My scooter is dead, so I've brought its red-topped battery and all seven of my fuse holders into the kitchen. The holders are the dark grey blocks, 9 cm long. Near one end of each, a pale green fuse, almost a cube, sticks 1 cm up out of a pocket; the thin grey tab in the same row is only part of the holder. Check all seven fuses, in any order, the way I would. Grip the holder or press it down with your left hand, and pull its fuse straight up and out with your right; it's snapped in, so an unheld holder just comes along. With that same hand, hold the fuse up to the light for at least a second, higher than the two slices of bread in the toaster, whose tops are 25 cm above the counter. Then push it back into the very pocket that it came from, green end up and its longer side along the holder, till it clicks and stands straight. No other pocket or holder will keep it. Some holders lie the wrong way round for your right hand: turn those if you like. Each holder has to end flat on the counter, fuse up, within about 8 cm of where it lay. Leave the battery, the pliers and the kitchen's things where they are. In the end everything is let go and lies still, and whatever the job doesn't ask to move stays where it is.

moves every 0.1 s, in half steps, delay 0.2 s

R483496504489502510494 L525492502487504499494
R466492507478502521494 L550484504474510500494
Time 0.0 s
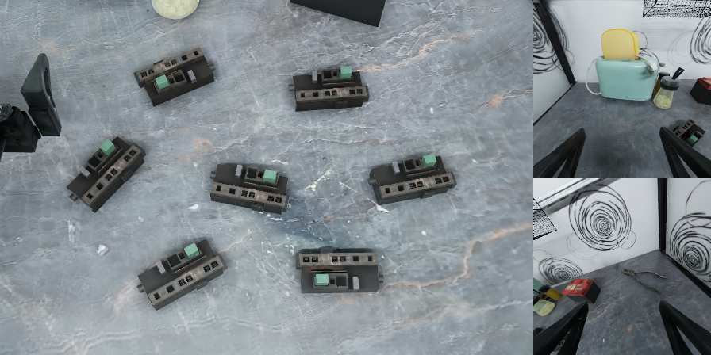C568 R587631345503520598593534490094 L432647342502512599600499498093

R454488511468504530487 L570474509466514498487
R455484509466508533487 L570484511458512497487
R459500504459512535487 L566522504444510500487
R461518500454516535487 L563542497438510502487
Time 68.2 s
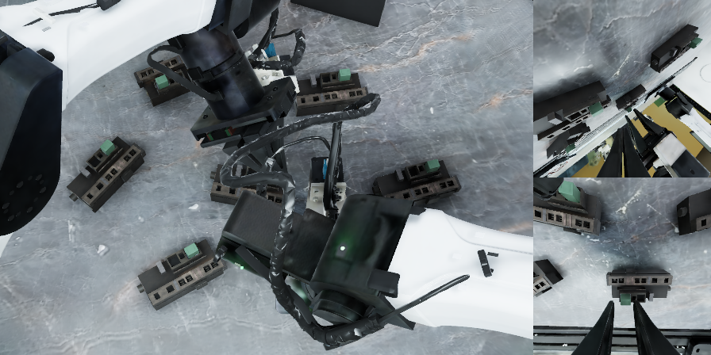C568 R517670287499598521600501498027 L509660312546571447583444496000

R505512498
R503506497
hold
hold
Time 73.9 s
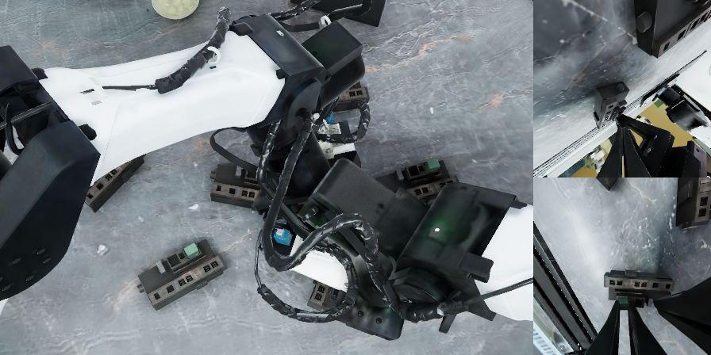C568 R524672283482598506534501594013 L525664293545571446583445497000

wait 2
L507512503
L514524502
L514534502
L511544500
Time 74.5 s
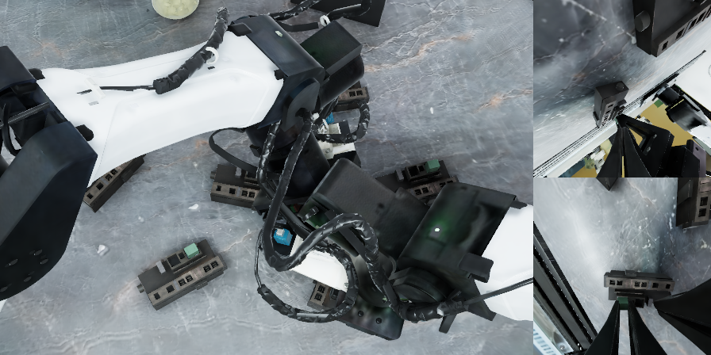C568 R524672283482598506534501594013 L525664293546571447583444497000

L504552500
L498558499496500505500
L496554498495500507500
L494548499496500509500
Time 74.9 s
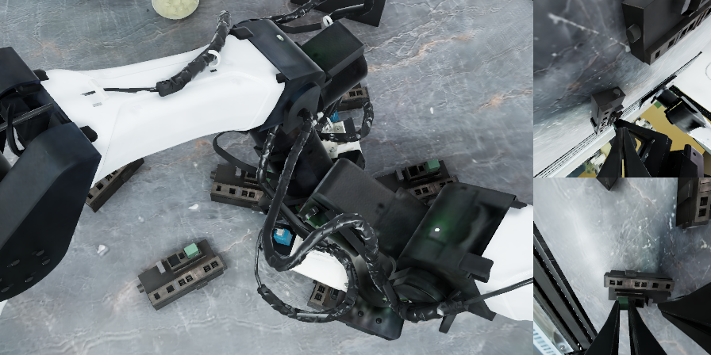C568 R524672283482598506534501594013 L527666294547571448582443496000

L490544498497500512500
L486544498500500515500
L481548498500500520500
L483546499501500518500
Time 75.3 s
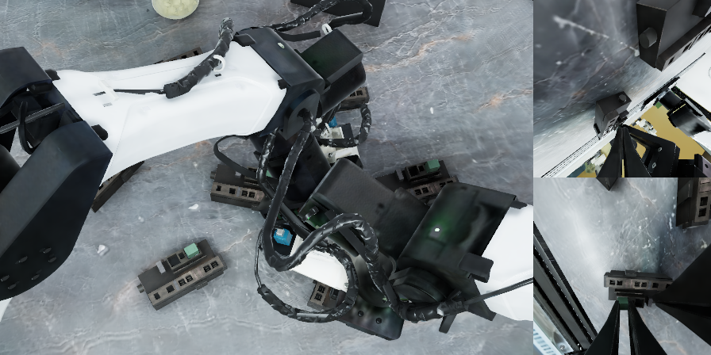C568 R524672283482598506534501594013 L527668294547571448582443496000

L486544498500502515500
L486542496498502514500
L487540494496502514500
L487538494496502514500
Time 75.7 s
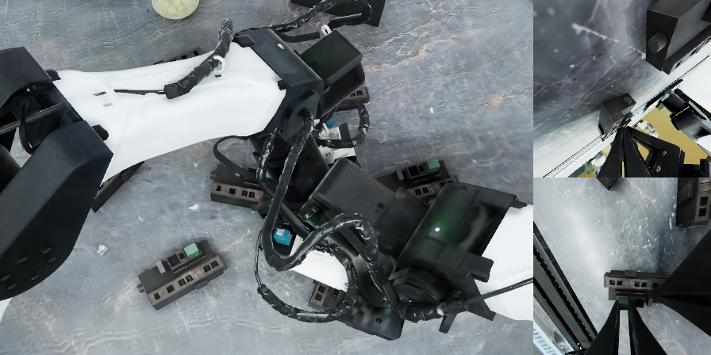C568 R524672283482598506534501594013 L526669294545573449583445496000

L489536495497502512500
L491530496498502510500
L491530496498502510500
L491528496499502508500
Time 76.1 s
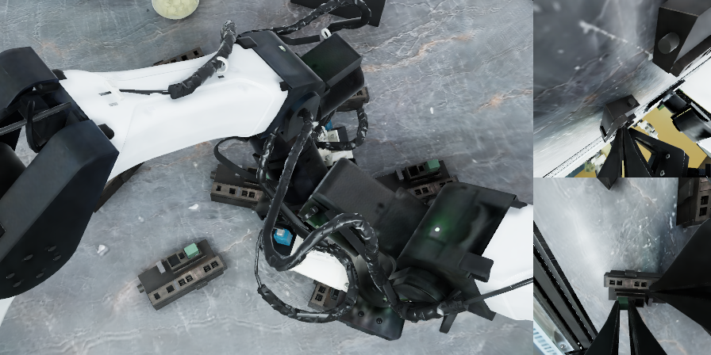C568 R525672283482598506534501594013 L525670294544573448584446496000

L491528496499502508500
L491528496500502509500
L476554496503502519500
L458580497506504531500
L445604496509504539500
R497490501502508501500 L445602496509504539500
R497480501503516499500 L445602496509504539500
R497458501503514499500 L445600496509504539500
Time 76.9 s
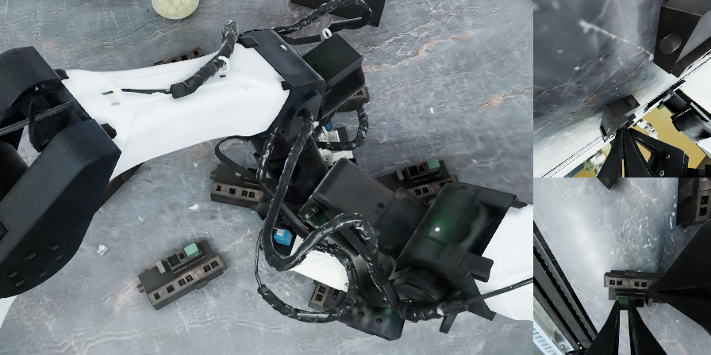C568 R525672283482598506535501594013 L526670294544573448584447497000

R497438501504510502500 L445600496509504539500
R497420501506504507500 L445600496509504539500
R508418492505502509500 L445600496509504539500
R516422487504500506500 L447600497509504539500
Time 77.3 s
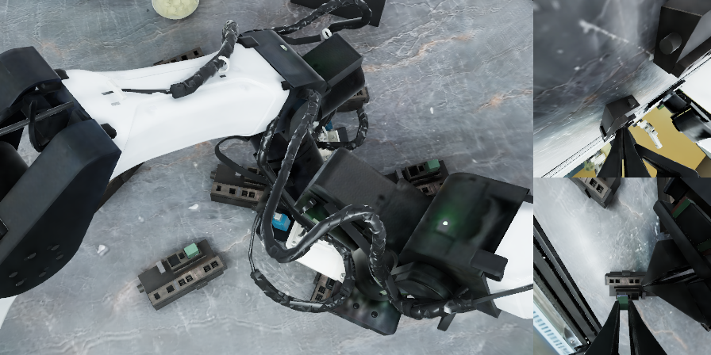C568 R522664285480597510540499591013 L526670294544573448584447497000

R517422486504500506500 L447600497509504539500
R516422487504500506500 L447600497509504539500
R516424487505500509500 L445600496509504539500
R516424489505500509500 L445600496509504539500
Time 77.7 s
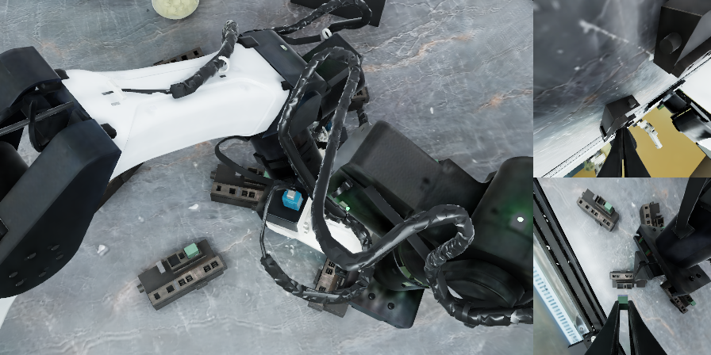C568 R521647285470594516541497591013 L526670294544573448584447497000

R513424490505500509500 L447600497509504539500
R510424491505500509500 L445600496509504539500
R510424491505500509500 L445600496509504539500
R510424491505500509500 L445600496509504539500
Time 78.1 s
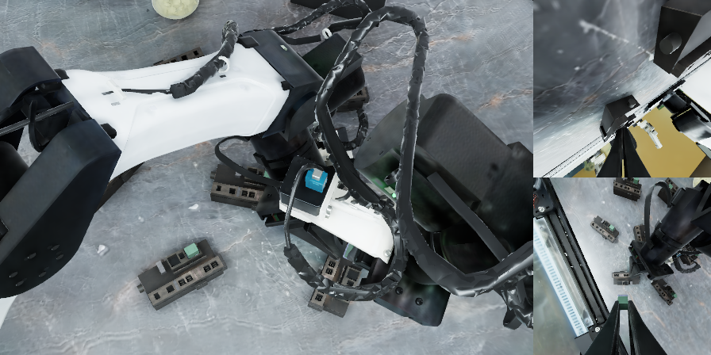C568 R521634285463591521541496591013 L526670294544573448584447497000

R509430493505500509500 L447600497509504539500
R509454493502500505500 L447600497509504539500
R508466492501500503500 L445600496509504539500
R507472494501500503500 L445600496509504539500
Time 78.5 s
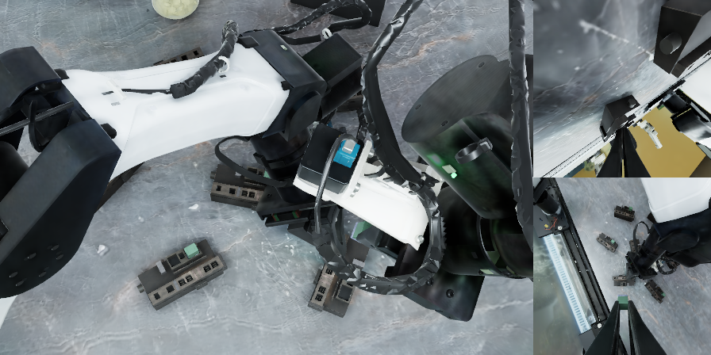C568 R521619285455586526541494591013 L526670294544573448584447497000

R503468497503500503500 L447600497509504539500
R503472499 L447600497509504539500
R503478499501500503500 L447600497509504539500
R503486499 L447600497509504539500
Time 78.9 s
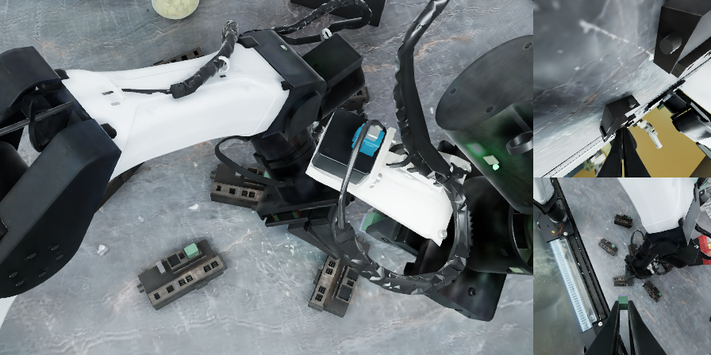C568 R522613284453584527542494591013 L526670294544573448584447497000

R500490500500500500500 L447600497509504539500
R500490500500500500500 L445600496509504539500
R499488502501500503500 L445600496509504539500
R497490501 L447600497509504539500
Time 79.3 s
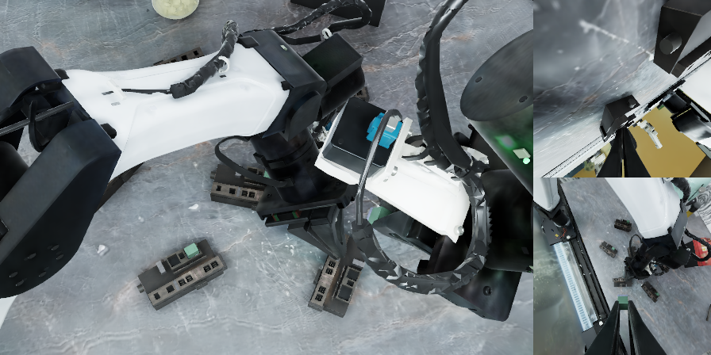C568 R522609284452583528542493591013 L526670294544573448584447497000

R497496501 L447600497509504539500
L447600497509504539500
R497504503 L445600496509504539500
R497506503 L445600496509504539500
